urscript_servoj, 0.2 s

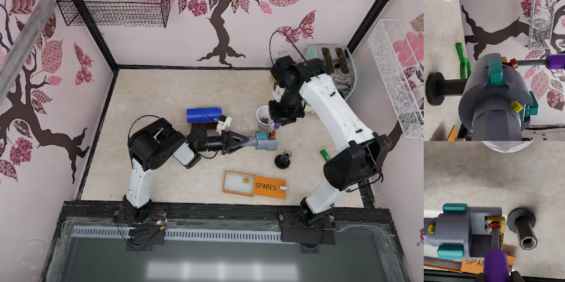R joints 23 98 101 -91 -1 17, 284 -188 218, 2 2 -100, 8 -100 -2, 18. L joints -41 120 39 81 43 -87, 259 -78 121, 9 -100 -1, -6 -2 100, 34. Camera -130 20 875, 46 3 -89, 3 -100 -2
servoj([0.4069, 1.7114, 1.7565, -1.5855, -0.0136, 0.2964]) # right
rq_move(207) # right
servoj([-0.7160, 2.0897, 0.6879, 1.4052, 0.7545, -1.5188]) # left
rq_move(163) # left

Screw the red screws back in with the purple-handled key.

servoj([0.4020, 1.7265, 1.7931, -1.5886, -0.0168, 0.2916]) # right
rq_move(255) # right
servoj([-0.7148, 2.0963, 0.6915, 1.3838, 0.7562, -1.5198]) # left
rq_move(255) # left
